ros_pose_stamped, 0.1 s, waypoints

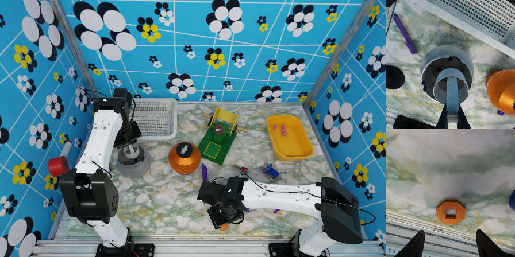R 106 -42 55, -1 0 -100, 37 -93 0, 65. L 335 310 202, 16 5 -99, 47 -88 3, 12. Camera -126 86 876, 62 -2 -78, -1 -100 2
right_pose: {position: {x: 0.1062, y: -0.0418, z: 0.0553}, orientation: {x: -0.982, y: -0.191, z: 0.003, w: 0.001}}
right_gripper: {position: 0.0653}
left_pose: {position: {x: 0.3350, y: 0.3099, z: 0.2016}, orientation: {x: -0.967, y: -0.242, z: -0.085, w: 0.004}}
left_gripper: {position: 0.0119}

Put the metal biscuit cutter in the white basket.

right_pose: {position: {x: 0.1062, y: -0.0418, z: 0.0553}, orientation: {x: -0.982, y: -0.190, z: 0.002, w: 0.003}}
right_gripper: {position: 0.0647}
left_pose: {position: {x: 0.3328, y: 0.3125, z: 0.2039}, orientation: {x: -0.967, y: -0.237, z: -0.089, w: 0.013}}
left_gripper: {position: 0.0000}
